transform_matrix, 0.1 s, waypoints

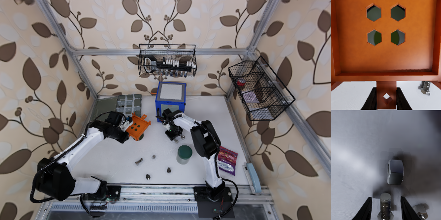R 333 -100 20, 0 -1 -100, 63 -77 1, 41. L 279 198 126, 28 -18 -94, -51 -86 1, 26. Camera -127 -61 895, 63 2 -78, 1 -100 -2
right matrix: 0.774 0.633 -0.001 0.333 0.633 -0.774 -0.011 -0.100 -0.007 0.008 -1.000 0.020; gripper: 0.041
left matrix: 0.813 -0.507 0.285 0.279 -0.475 -0.862 -0.179 0.198 0.336 0.010 -0.942 0.126; gripper: 0.026

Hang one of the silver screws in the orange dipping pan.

right matrix: 0.781 0.625 -0.007 0.330 0.625 -0.781 -0.006 -0.101 -0.009 0.001 -1.000 0.014; gripper: 0.040
left matrix: 0.816 -0.510 0.272 0.274 -0.480 -0.860 -0.174 0.199 0.323 0.011 -0.946 0.117; gripper: 0.000
